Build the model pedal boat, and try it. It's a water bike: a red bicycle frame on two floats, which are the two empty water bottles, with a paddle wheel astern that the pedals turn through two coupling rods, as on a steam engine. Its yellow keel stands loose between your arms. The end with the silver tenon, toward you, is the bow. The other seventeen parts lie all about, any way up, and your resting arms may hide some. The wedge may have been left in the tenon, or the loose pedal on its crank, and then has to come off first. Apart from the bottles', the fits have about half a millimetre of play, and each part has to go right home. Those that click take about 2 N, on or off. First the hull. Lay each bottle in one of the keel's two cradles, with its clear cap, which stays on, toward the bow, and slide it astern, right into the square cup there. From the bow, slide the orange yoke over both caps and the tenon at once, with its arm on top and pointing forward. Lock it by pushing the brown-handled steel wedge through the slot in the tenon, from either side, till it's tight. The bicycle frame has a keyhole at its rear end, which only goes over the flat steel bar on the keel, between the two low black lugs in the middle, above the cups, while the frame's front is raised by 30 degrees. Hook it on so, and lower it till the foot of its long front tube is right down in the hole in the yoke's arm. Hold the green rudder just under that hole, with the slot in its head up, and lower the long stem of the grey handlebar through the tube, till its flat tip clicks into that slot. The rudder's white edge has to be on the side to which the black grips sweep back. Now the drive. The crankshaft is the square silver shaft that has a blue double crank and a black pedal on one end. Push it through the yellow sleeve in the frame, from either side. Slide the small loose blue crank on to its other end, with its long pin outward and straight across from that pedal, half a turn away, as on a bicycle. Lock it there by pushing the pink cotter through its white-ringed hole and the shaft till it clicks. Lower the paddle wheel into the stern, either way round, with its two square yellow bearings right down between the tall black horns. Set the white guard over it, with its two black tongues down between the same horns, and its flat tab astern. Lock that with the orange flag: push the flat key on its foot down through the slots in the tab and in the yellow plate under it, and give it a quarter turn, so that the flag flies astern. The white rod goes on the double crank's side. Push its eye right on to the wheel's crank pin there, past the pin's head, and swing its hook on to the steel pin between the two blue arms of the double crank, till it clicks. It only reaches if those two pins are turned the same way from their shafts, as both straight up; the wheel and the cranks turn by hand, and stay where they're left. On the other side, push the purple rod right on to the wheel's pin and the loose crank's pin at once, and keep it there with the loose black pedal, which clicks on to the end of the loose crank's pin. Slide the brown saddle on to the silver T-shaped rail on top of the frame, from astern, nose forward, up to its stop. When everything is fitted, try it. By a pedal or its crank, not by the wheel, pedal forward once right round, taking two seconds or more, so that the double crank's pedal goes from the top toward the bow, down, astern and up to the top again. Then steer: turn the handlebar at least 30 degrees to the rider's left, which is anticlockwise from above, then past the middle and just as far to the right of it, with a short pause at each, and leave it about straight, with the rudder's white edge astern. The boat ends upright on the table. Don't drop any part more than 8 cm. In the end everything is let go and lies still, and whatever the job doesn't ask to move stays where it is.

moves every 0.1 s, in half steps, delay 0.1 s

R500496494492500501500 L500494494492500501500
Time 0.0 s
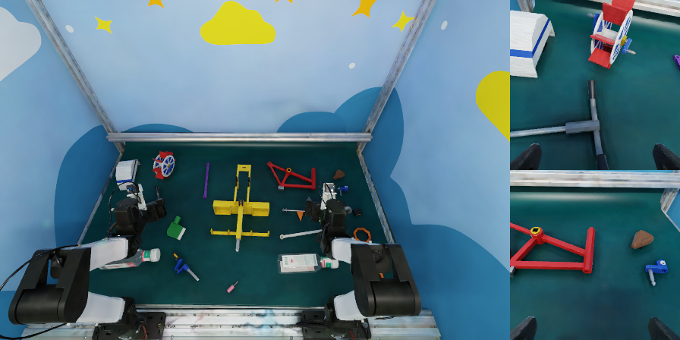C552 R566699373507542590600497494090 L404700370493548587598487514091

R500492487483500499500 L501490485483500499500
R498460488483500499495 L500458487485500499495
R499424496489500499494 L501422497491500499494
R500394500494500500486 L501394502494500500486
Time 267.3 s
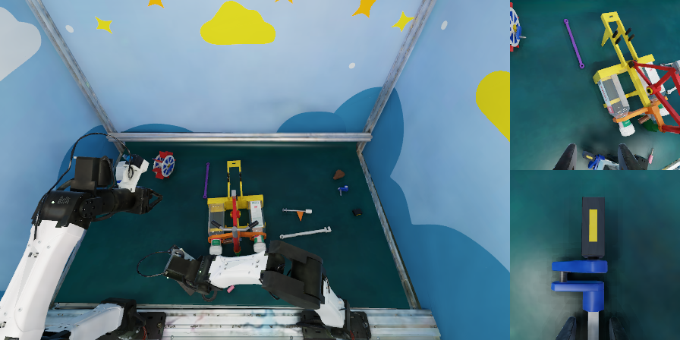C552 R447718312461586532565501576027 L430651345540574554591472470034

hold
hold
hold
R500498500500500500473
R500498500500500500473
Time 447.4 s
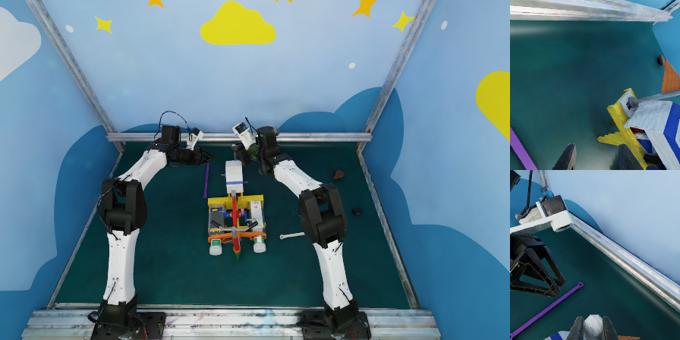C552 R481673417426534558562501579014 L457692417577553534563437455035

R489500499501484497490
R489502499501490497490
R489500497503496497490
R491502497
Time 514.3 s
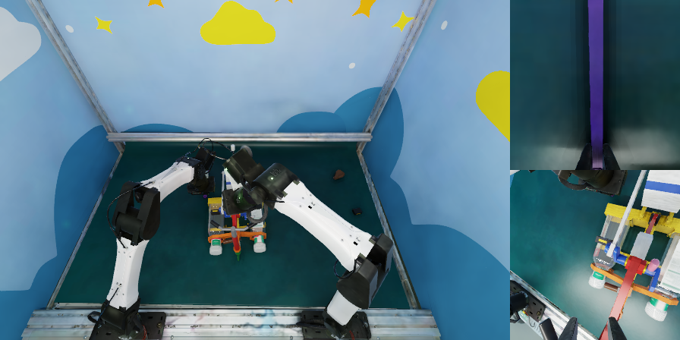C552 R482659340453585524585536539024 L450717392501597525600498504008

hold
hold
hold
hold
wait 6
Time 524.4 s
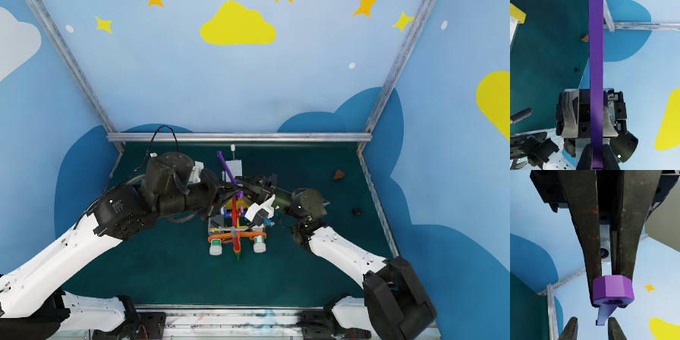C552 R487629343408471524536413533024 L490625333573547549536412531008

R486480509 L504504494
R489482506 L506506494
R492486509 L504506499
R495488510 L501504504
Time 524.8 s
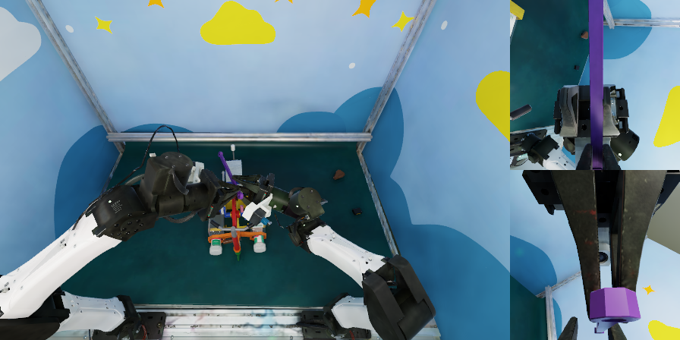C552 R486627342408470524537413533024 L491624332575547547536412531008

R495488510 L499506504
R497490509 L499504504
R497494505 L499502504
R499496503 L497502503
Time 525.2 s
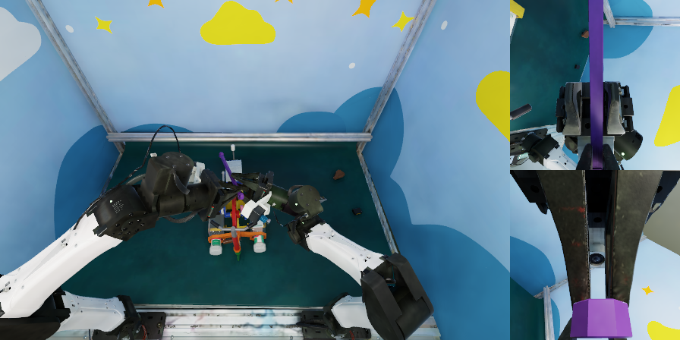C552 R485626343408470524537413532024 L491625332575548547536412532008

R501498502 L497500503
L497498503
L497498503
L497498503
L499498503
R500500500500500500476 L499498503
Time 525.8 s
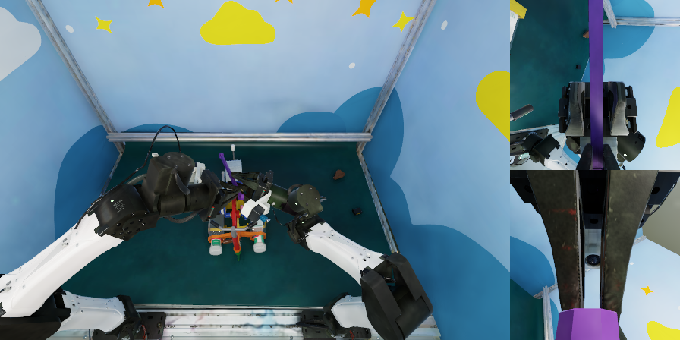C552 R485626344408469524537413532024 L491625332574548547537413532008

R500500500500500500476
R502500499501500502492
R502498499501500502493
R502498499501500502493
R502498499501500502493
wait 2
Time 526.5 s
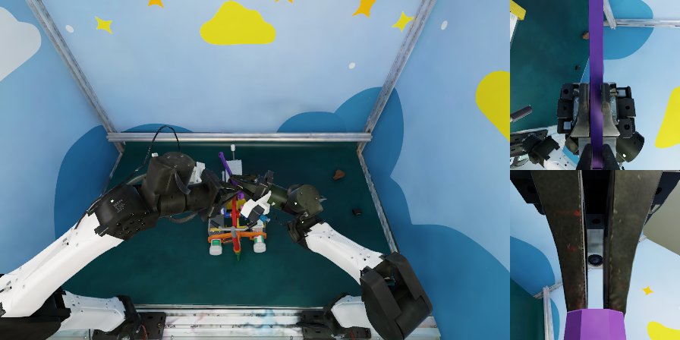C552 R485626344408470524537413532009 L491625333574548547536412532008

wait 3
L499502503
L498502501498500501517
L498504501498500501517
L492504496497500503514
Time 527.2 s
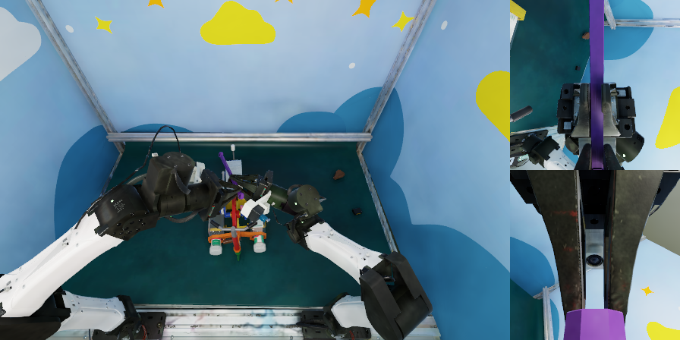C552 R485626344408469524538413532008 L491625333574548547537413532017

R500504500 L489502493
R498508501 L489500493
R498508501 L484488490
R498508501 L479478488501500497500
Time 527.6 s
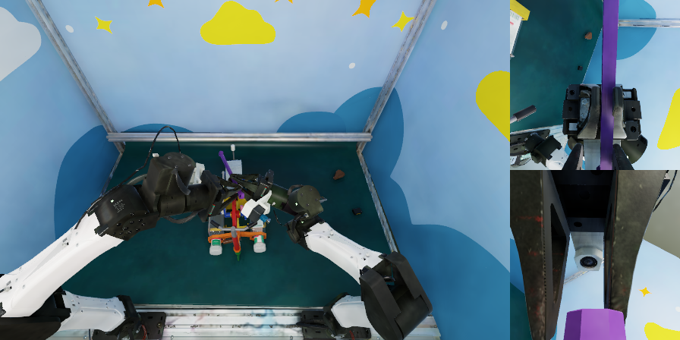C552 R485625344408468523538413531008 L490626332573549547538413533024

R499508503 L481478487
R498508501 L483480487
R498506501 L486482488
R499506503 L489484491
R501506502 L489484493
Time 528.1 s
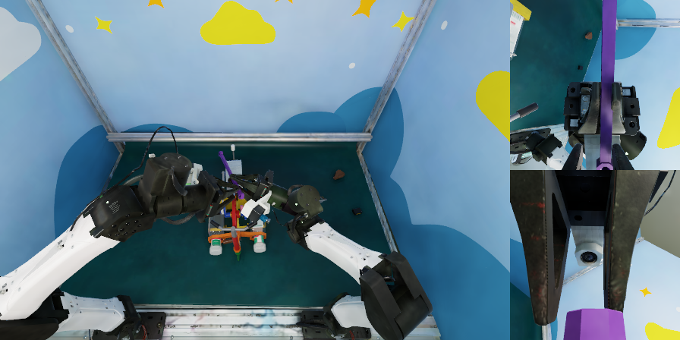C552 R485625343408468523538413532008 L489625331573549547538413533024

R501504502 L491484492
R500504500 L493484492
L496484495
L502488499
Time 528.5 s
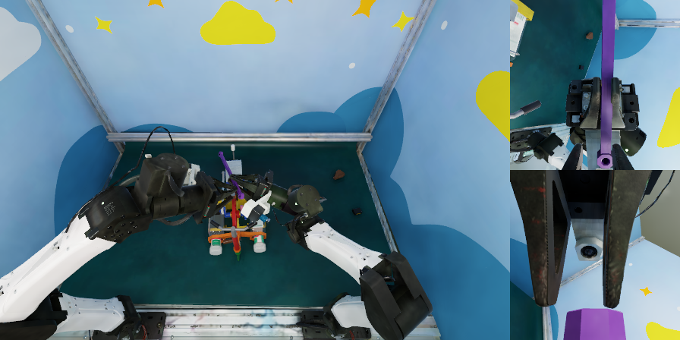C552 R485626344408468523538413532008 L488624330573549547538413533024

L504494501
L504498501
L504500501
L504500501
L504500501
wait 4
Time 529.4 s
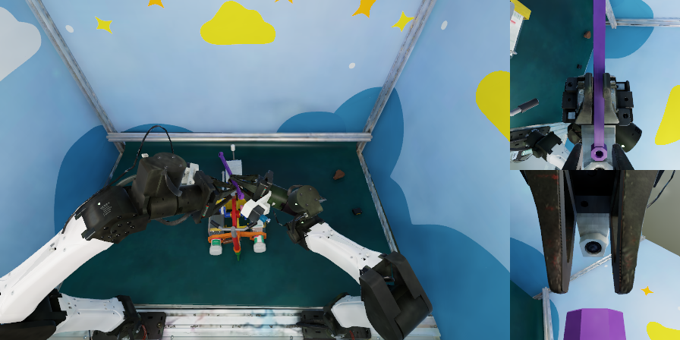C552 R485626344408469523538413532008 L488623330574548547537413532024

hold
hold
hold
hold
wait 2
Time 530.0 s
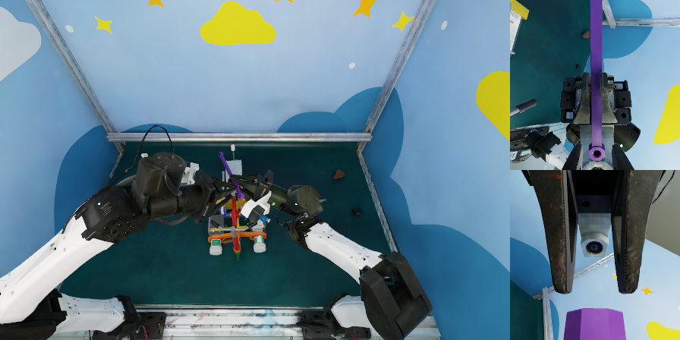C552 R485626344408469523538413532008 L488623330574548547536412532024

hold
R508522518505506488493 L490500495499502503500
R517544539509512476493 L481496487
R517546539508512474493 L479494486499502504500
R520554542509510470493 L476494491
R525556544510510467493 L476494497499498504500
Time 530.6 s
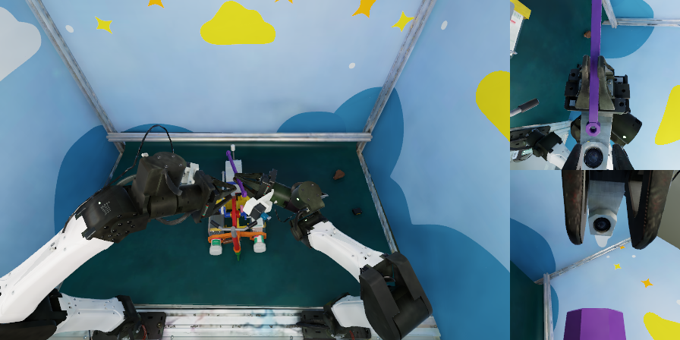C552 R488631349407476529532409527008 L488623330574549546537413532024

R528554546513510468493 L478496503
R532554546515508468493 L487508517498496507500
R536552545517506469493 L494518533498496507500
R540544544520506470493 L501528542497494509500
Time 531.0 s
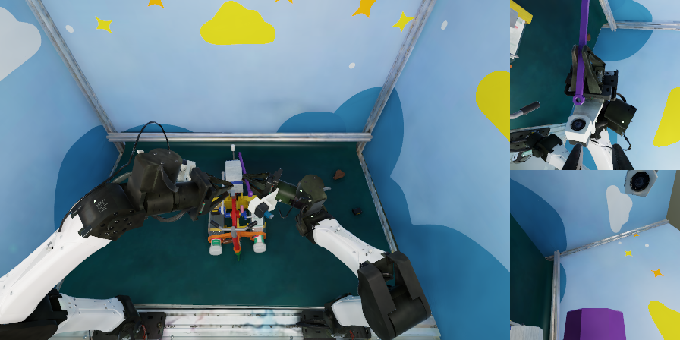C552 R494641356407490535519404522008 L486623332573549548537413533024

R537544543522504476493 L505544553494494513500
R531544538521502481493 L505548559492494513500
R528542535520502485493 L502544558493494511500
R524550528519502487493 L498546558493494511500
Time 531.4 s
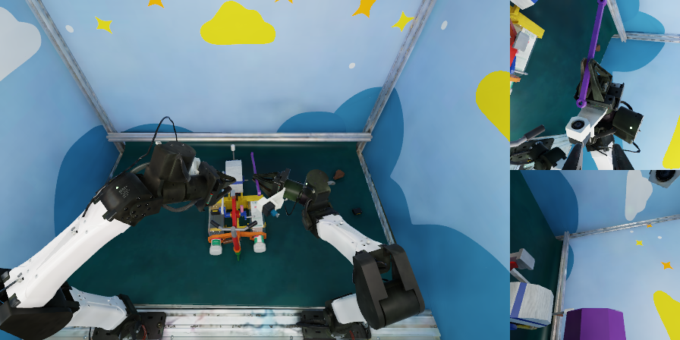C552 R501651363408499540507401515008 L487630342567556549541417539024

R519556521518500492493 L497546556492494509500
R518568517515500493493 L496548560492494509500
R516576510513498494493 L495552561492494509500
R513572502513498496493 L492552559492494509500
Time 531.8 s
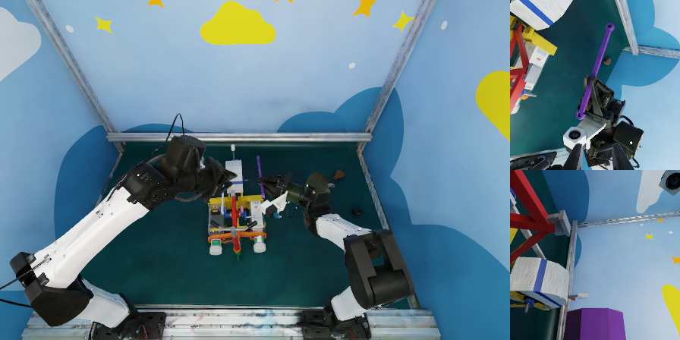C552 R505663368410503543502401512008 L486639352561562549543422545024

R511572496514498498493 L489552558492494509500
R505544496515498499493 L492534540496496508500
R507544496510500499493 L490536541496496506500
R506544494508502499493 L486538542494496506500
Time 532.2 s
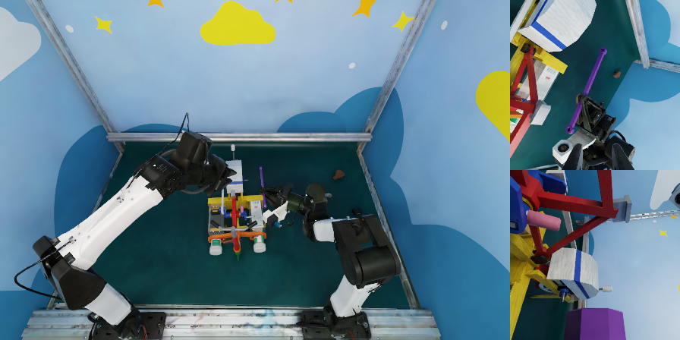C552 R507676368411506544500401512008 L485648361556568548545427551024

R510568492501504497493 L482550554492494507500
R509554495 L486540540494496506500
R492530496502502499493 L483546537492496507500
R476508497504500501493 L480546536492496507500
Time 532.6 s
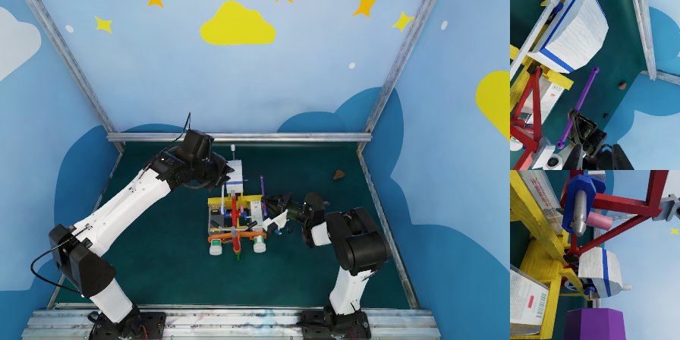C552 R508687366411509545498401516008 L482656369552571547545430555024

R467510496503500501493 L478552541490494508500
R468516493 L480546534492496507500
R482510495498498501493 L483540525492496507500
R491504499 L485528520493498504500
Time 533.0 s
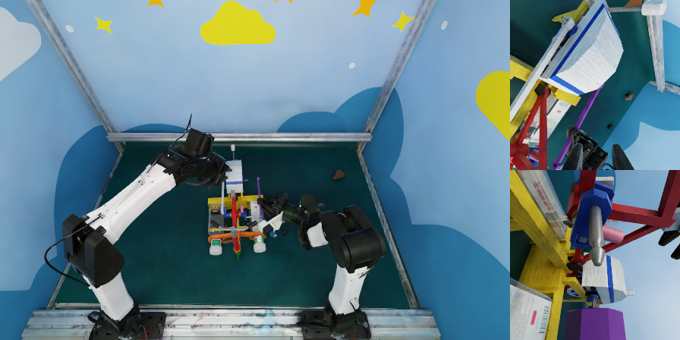C552 R504688365411509545498401515008 L479663375548575546545434560024

R495500497 L485526518495498504500
R495500497 L484526516493498504500
R495502497 L487526511493498504500
R494502496 L490524508493498504500
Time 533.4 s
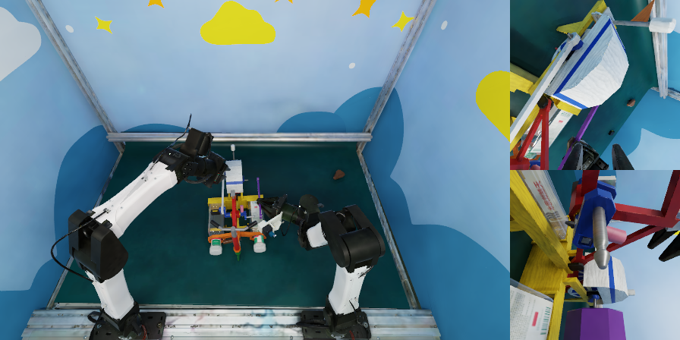C552 R504689365411509545498401515008 L478667379546576546545435562024

R494502496 L489522506495500504500
R494502496 L489518506495500504500
R495502497500496500493 L489518506495498504500
R497502497 L490520503493498504500
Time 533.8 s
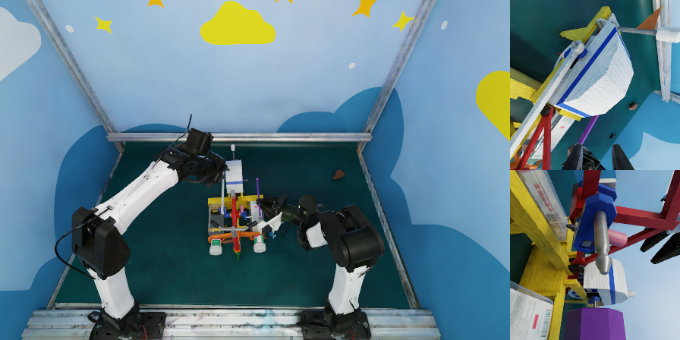C552 R503689365411509545498401515008 L477669380545577545545437563024

L492516501495500504500
L493510498
L493506498
L494506496
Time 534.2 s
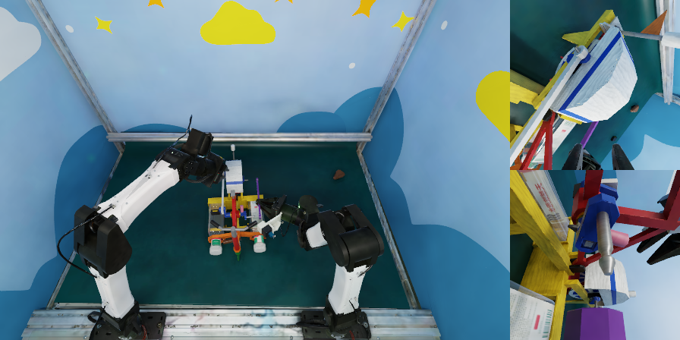C552 R503689365411509545498401515008 L476671381545577545545437564024

L494506496
L494506496
L494506496
L496506495
L496506495
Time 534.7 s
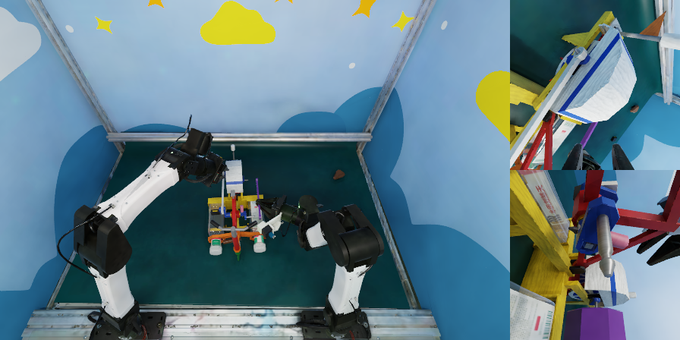C552 R503689365411509544498401515008 L476670381545577545545437564024

L498506494
L499506496
L499502498
hold
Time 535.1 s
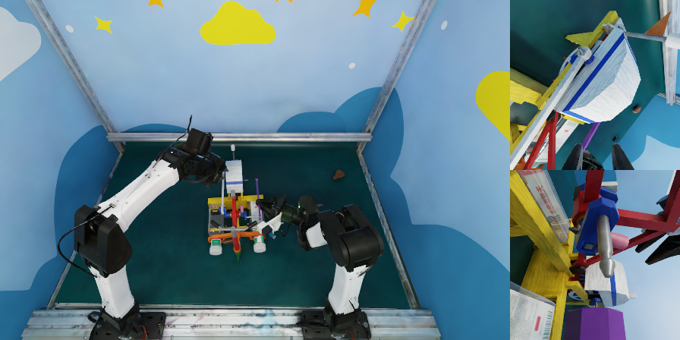C552 R503689365411509544498401515008 L476671381544579544546439564024

hold
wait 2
R496502501496500501493
R492504501494498500493
R490500501
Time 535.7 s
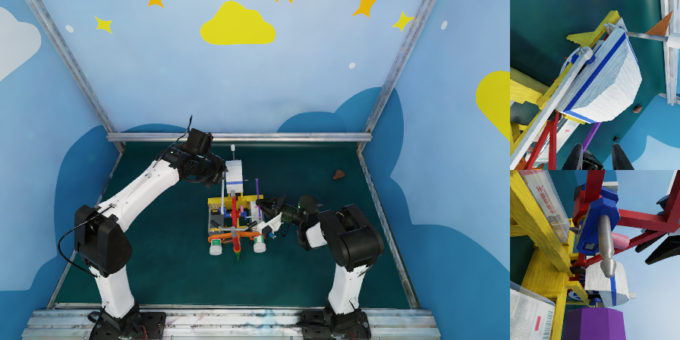C552 R503689365411509544498401515008 L475671381544579543546439565024

R490496503496498501493
R490496503
R493494504501502502493
R490496503
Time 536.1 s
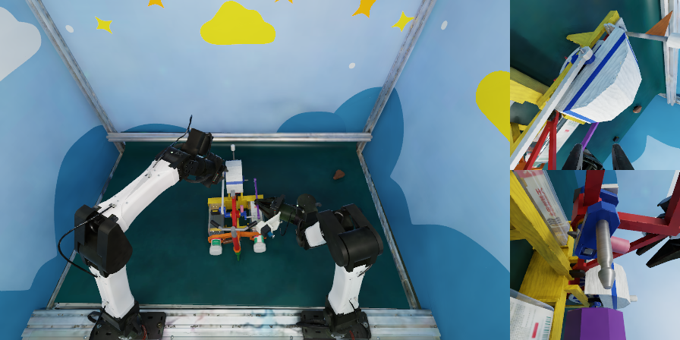C552 R501689365410509543497401515008 L476671381544579543546439565024

R492496502
R495496504
R497494505
R500494506
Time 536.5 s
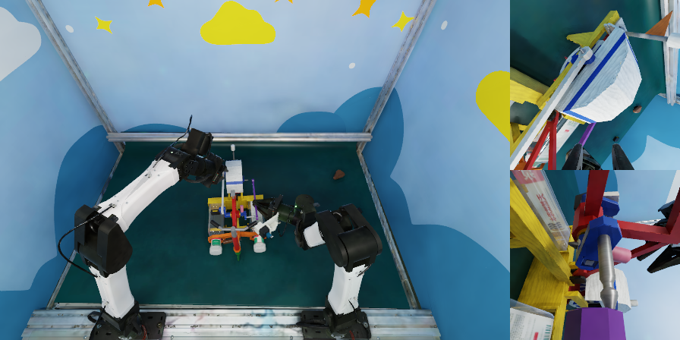C552 R500689364410509542497401515008 L476671381544579543546439565024

R500494506
R502494506
R502494506
R502494506
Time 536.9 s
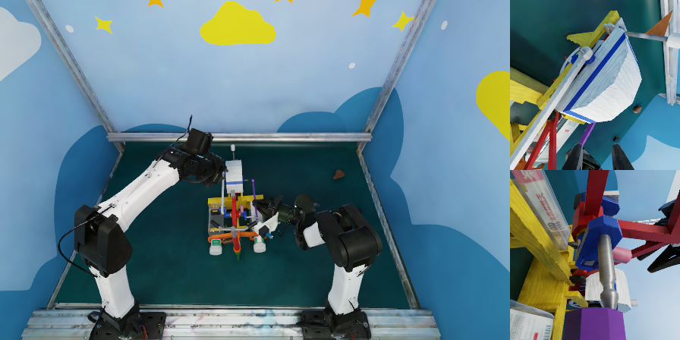C552 R500689364410509542497401516008 L476671381544579543546439565024

R501494504
R499494503
R501494502
R500496500
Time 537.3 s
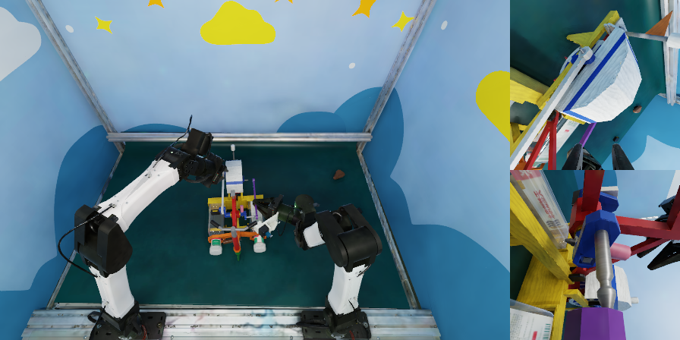C552 R500689365410509543498401516008 L476671381544579543546439565024

hold
hold
hold
hold
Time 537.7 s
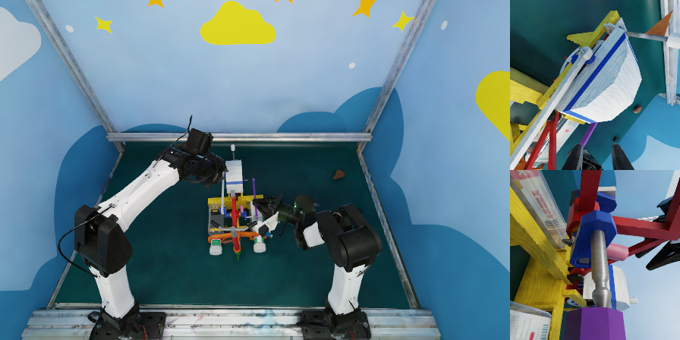C552 R500689365410509543498401516008 L476671381544579543546439565024

hold
R498498501
R494498500
R494498500
R496500499
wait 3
R496500501
R492500501
R492500502
